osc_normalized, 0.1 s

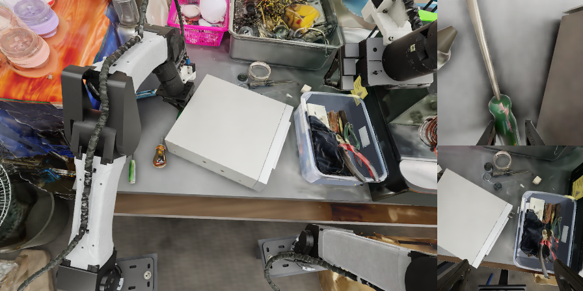R 275 -276 310, 46 0 -89, -1 -100 -1, 93. L 453 40 17, -6 -21 -97, -45 -87 22, 34. Camera 32 13 585, 43 -11 -89, -12 -99 6

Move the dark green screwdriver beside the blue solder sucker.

[0.000, 0.000, 0.000, 0.000, 0.000, 0.000, -1.00, 0.000, 0.000, 0.000, 0.000, 0.000, 0.000, 0.28]
